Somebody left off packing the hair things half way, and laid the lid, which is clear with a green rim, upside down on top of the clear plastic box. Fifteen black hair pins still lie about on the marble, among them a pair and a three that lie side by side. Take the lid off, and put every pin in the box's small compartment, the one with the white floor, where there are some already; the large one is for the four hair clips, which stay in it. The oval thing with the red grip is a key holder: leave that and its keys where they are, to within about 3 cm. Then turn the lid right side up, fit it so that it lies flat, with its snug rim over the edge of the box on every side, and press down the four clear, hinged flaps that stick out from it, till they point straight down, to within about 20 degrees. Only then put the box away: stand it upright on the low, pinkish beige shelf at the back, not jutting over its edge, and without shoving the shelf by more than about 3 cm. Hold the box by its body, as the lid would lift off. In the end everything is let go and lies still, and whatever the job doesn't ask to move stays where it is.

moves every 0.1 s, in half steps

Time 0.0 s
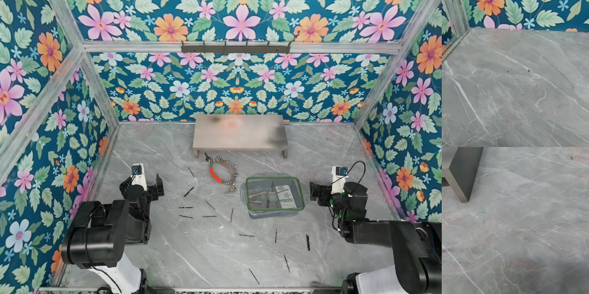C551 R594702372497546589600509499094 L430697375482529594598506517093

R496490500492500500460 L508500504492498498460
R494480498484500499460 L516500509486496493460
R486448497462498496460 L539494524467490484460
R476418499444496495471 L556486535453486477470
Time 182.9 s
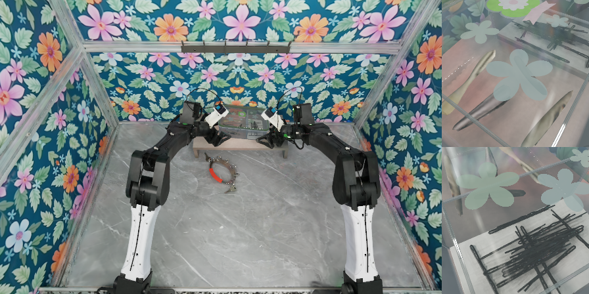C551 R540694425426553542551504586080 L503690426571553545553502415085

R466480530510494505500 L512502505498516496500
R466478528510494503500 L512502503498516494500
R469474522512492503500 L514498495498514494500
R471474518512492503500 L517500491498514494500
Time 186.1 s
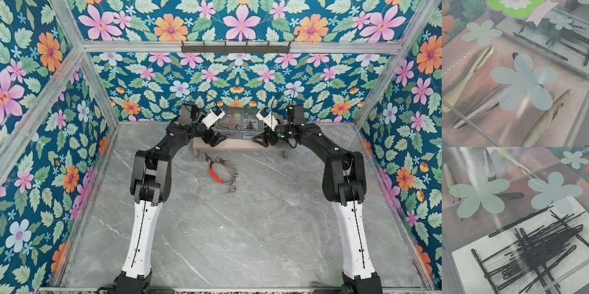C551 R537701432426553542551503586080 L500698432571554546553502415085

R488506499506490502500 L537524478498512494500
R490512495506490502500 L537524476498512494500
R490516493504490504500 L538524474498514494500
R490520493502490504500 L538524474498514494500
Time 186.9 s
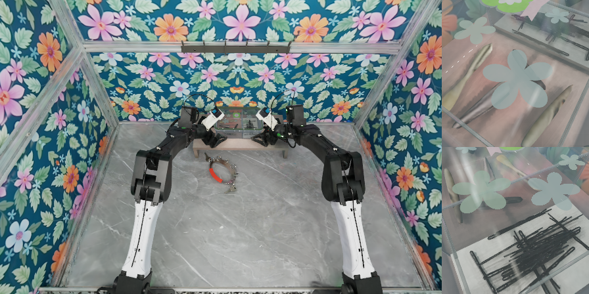C551 R537701434426551544551499586080 L500700434571552548554504416085

R493524484496492504500 L536528468492514496500
R493524484496490504500 L536528466492514498500
R493524484496492504500 L536530466492514498500
R493524482494492504500 L536528466492514498500
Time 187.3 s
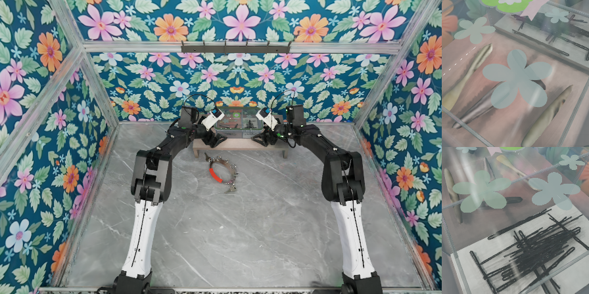C551 R537701434426550545551498586080 L500700434571551548554504416085

R493524482494492504500 L536530466492514498500
R493524482494490502500 L536528466492514498500
R493524482494490502500 L536528466492514498500
R493524482494492504500 L536528466492514498500
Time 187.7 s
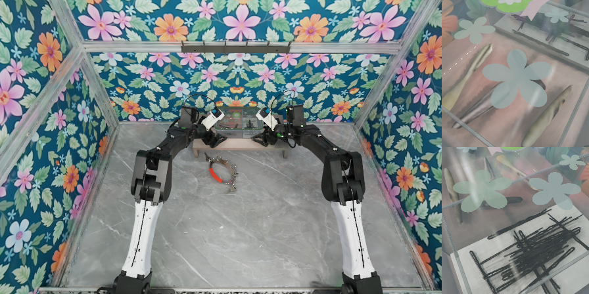C551 R537701434426550545550498586080 L500700434571551548554504416085

R493524482494492504500 L536528466492514498500
R493524482494492504500 L536528466492514498500
R497522482494492504500 L532528466490514497500
R501520482494492504500 L526526465492514498500
R507518482494492504500 L520522465492514498500
R513514481494492504500 L516520465492514498500
R521512481494492504500 L508516464490514497500
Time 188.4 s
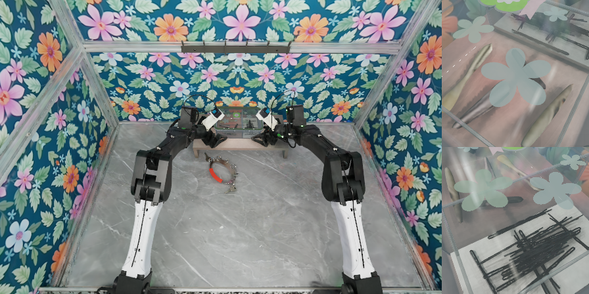C551 R537701434426550544550497587080 L500701434571551548553505415085

R527508482492492504500 L502512464488512497500
R537506478492494502513 L490510459488512497514
R548504475492496502513 L479508455488510497508
R576492464492498500508 L451492445488508497506
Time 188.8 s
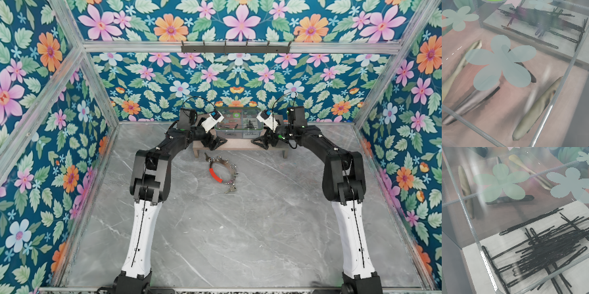C551 R537702431422548539544499590092 L500702431575550544549503413090

R607472458492504500500 L423472440490504501500
R625442457492508496500 L405448443492500504500
R634420464494512496500 L395424450494496504500
R618420473498512494500 L406418465498494504500
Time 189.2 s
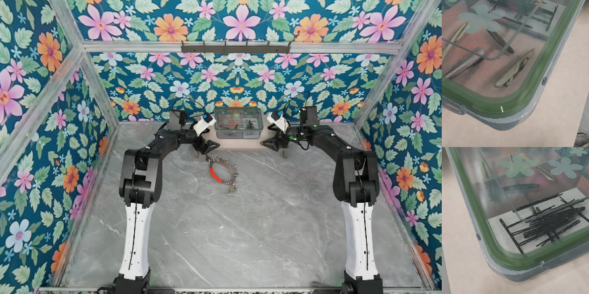C551 R547695426420547538542499591092 L491697423577551540546500411090

R596440471494510494500 L428426468
R573474476490510493500 L454454471
R555502477486510495500 L470482472494496504500
R555510483484512495500 L473494476492496504500
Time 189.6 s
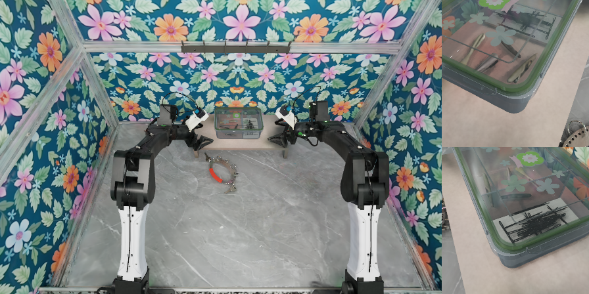C551 R551689424420546538542497591092 L486691422577550541546501411090

R555508487486512495500 L473492482494494504500
R555500491488514493500 L475484487496494504500
R554500493488514493500 L475484487496494504500
R548500493490512493500 L476482491498494502500
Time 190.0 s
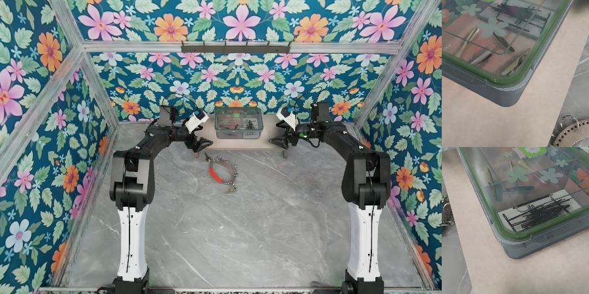C551 R553690423420547537543501590092 L486691420576551539546500411090

R538498498494510494500 L482486495
R522502499496506496500 L484496501
R504506498 L490506503
R498510498 L496510502
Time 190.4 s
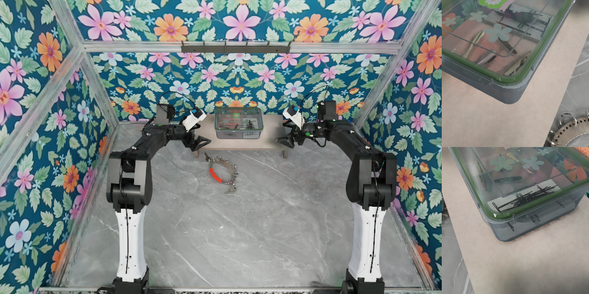C551 R558689422423550540546501589092 L484688419576551541547500412090

R496506500 L498510502
R496502502 L498510502
R494500502 L500508502
R494500502 L500506500
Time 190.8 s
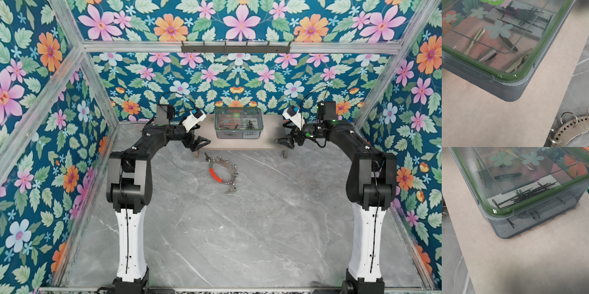C551 R558689422423550540547502588092 L484689419575551541548500412090

R494500502 L500504500
R496500502 L502504502
hold
hold
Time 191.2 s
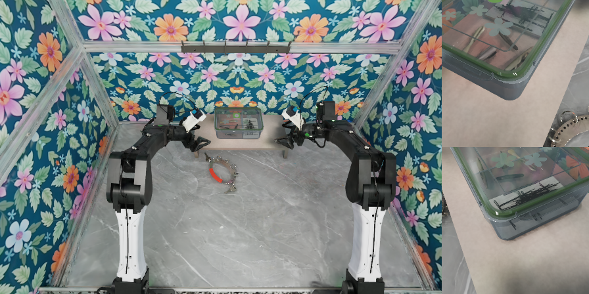C551 R558689422423550539546502589092 L484689419575552541548500412090

hold
hold
hold
hold
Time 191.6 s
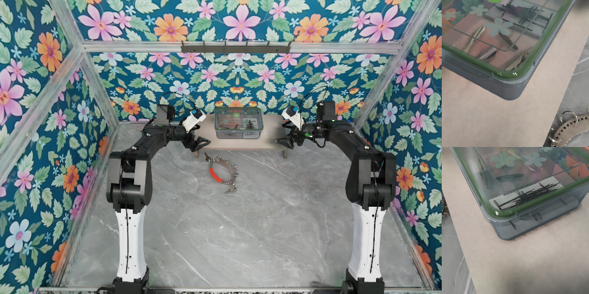C551 R558689422423550539546502589092 L484689419575552541548500412090

hold
hold
hold
hold
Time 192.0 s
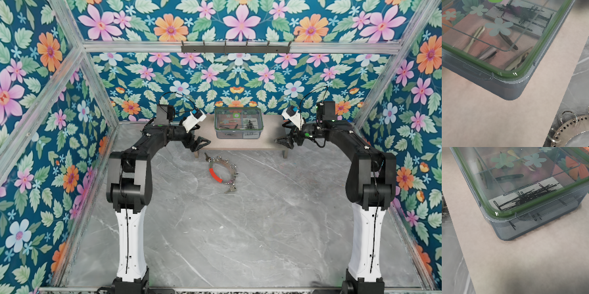C551 R558689422423550539546501589092 L484689419575552541548500412090

hold
hold
hold
hold
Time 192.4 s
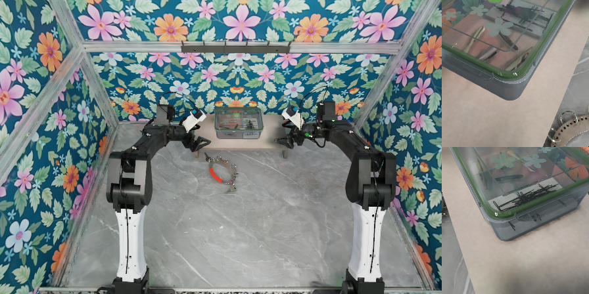C551 R558689422423550540546501589092 L484689419575552541548500412090

done
